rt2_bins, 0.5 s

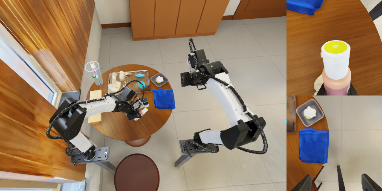R 284 -262 249, 47 0 -88, 0 -100 0, 69. L 202 19 53, -1 -53 -85, -96 -22 15, 23. Camera -193 2 900, 53 -2 -85, -7 -100 -3

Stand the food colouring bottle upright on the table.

0 128 128 128 128 128 128 67 121 99 129 60 111 114 202
